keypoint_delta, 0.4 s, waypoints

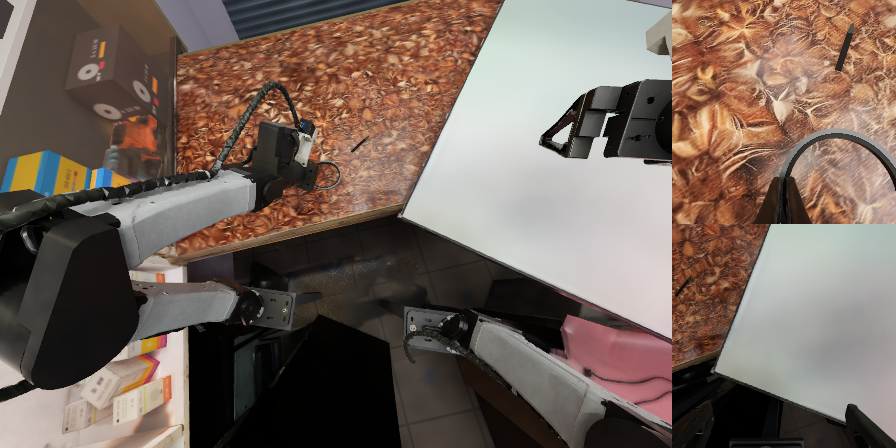R 301 253 178, 6 89 46, 99 0 -14, 93. L -105 506 312, 25 77 59, 91 1 -40, 6. Camera 567, -7 95 29, 100 7 0

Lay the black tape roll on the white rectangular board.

R500500500 L637459478539489483554489490
